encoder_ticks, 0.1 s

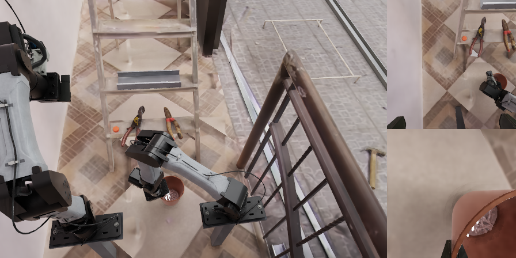R joints 56 166 69 9 15 42, 215 8 126, 23 -11 -97, 21 -97 16, 5. L joints 12 77 99 -85 7 11, 273 270 741, 48 -2 -88, -1 -100 1, 92. Camera -255 4 1310, 55 -14 -82, -14 -99 7
2681,3935,2834,2156,2214,2528,5,2189,2922,3178,1085,2126,2179,92

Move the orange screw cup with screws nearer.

2719,3985,2920,2118,2243,2582,0,2189,2922,3178,1085,2126,2179,92
